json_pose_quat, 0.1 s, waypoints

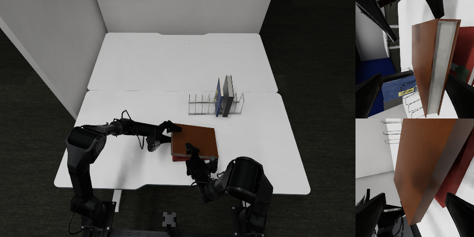R 252 -62 104, 85 35 -39, -41 -3 -91, 97. L 330 4 136, 7 -91 -40, -3 40 -91, 98. Camera -119 -43 964, 55 4 -84, 4 -100 -2
{"right": {"position": [0.252, -0.062, 0.104], "rotation": [0.475, -0.663, 0.508, -0.277], "gripper": 0.097}, "left": {"position": [0.330, 0.004, 0.136], "rotation": [0.023, -0.033, 0.837, -0.545], "gripper": 0.098}}

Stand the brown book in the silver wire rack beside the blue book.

{"right": {"position": [0.285, -0.059, 0.091], "rotation": [0.479, -0.665, 0.506, -0.269]}, "left": {"position": [0.330, 0.003, 0.136], "rotation": [0.026, -0.036, 0.837, -0.546]}}
